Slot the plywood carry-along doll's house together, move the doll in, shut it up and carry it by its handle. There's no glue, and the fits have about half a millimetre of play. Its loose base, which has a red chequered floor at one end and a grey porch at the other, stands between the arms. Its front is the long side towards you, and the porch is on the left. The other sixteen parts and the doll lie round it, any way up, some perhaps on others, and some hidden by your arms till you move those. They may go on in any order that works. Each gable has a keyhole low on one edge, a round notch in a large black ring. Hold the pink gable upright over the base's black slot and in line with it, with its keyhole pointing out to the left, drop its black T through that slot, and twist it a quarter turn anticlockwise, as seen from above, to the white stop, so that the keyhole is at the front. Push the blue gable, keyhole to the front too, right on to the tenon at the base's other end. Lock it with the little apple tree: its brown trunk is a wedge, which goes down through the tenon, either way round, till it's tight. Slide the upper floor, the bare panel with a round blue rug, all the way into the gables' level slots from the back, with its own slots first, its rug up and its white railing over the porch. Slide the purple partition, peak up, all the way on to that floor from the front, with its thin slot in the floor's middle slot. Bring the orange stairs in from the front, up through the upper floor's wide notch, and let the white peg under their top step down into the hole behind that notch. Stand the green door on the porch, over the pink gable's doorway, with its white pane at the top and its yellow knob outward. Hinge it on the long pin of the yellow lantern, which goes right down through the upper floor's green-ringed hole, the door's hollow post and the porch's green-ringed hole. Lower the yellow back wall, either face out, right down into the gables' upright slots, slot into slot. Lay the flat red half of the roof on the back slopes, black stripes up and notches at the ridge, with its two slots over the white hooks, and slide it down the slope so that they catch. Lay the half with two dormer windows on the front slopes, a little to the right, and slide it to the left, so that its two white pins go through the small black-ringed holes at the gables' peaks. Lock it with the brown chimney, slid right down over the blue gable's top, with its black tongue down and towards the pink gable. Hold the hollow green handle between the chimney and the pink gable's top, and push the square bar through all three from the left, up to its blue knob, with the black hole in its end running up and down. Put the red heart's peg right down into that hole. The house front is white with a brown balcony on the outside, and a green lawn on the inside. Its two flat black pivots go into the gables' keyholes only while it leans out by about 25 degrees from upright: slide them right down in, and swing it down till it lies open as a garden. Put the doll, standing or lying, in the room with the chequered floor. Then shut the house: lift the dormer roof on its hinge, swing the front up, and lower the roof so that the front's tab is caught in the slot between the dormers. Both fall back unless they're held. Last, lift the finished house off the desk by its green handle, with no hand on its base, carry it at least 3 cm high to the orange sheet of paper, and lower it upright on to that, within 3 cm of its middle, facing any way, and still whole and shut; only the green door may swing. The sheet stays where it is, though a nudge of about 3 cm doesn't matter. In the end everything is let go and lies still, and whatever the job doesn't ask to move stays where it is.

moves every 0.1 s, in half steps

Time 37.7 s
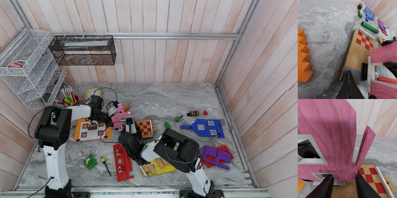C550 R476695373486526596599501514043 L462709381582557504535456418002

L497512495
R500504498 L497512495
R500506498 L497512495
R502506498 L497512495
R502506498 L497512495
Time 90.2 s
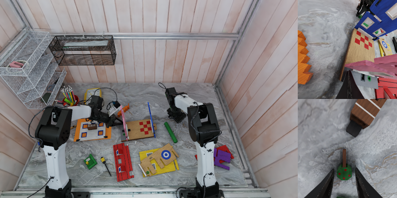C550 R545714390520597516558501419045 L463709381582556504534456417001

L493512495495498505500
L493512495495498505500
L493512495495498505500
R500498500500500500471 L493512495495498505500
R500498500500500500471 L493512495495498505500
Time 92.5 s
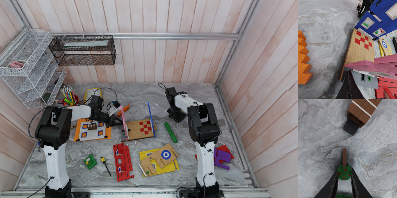C550 R545713389520597512559498419027 L463709381582557504534456417001

R492390478503482507490 L465438481491500504500
R486366458512468511490 L461402468496500497500
R481360441518458514490 L465366460504500489500
R479390433514456511490 L482348456516502479536
R476424436508458510490 L501340451524506472536
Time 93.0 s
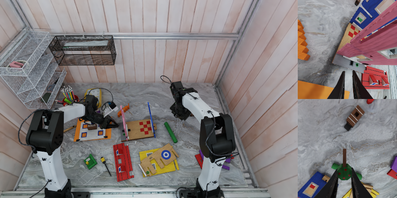C550 R545690379511597522572507431027 L457701373579561500536453420028

R470454447504460509490 L515348446525508466519
R471478464503470507490 L516376462521506467500
R468474467505470507490 L519382457521506465500
R465464471509470508490 L522382449522508463500
R460458466508466510490 L525372436524510462500
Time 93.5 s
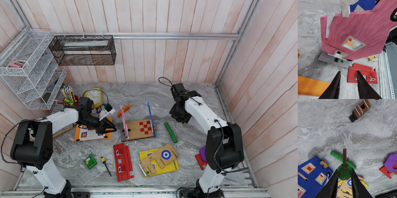C550 R541686372504597523582510444027 L457692363583556501532454418037

R467462473509472508490 L523376456525508464500
R466466475509472508490 L527376454528508463500
R465470471509470508490 L531380447526508462500
R460466466508466510490 L532378433526510460500
R466468475509472508490 L528384452525508464500
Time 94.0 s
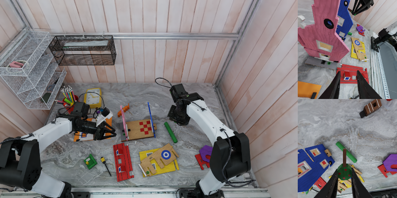C550 R536680367496596526590515460027 L459682352588548503526458413037

R466466477508472510490 L529382455526510462500
R464468475508470510490 L532382449526510462500
R459466469508466510490 L538376434526512460500
R464470475509472508490 L531382447526512462500
R465470473509472508490 L532376453526512462500
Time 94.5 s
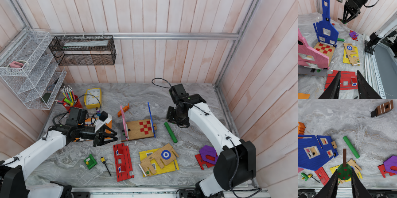C550 R531674362487595528595520477027 L465671341592538505520465409037

R465470473509470508490 L534376452524514462500
R461466468510466510490 L539370438526516460500
R467468473510472510490 L531376445526516462500
R465468473510472510490 L527372446526516462500
R463468470510470510490 L527372444523516464500
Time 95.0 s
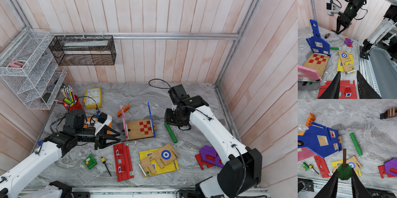C550 R526669357479593529597524493027 L471660334596526505513469406037

R458466465510464510490 L530366432524518462500
R467468473510472510490 L522380441523516468500
R461462468512466513490 L522386441523516468500
R455454460514460513490 L525390438522516470500
R458458465514464513490 L520402443522514472500
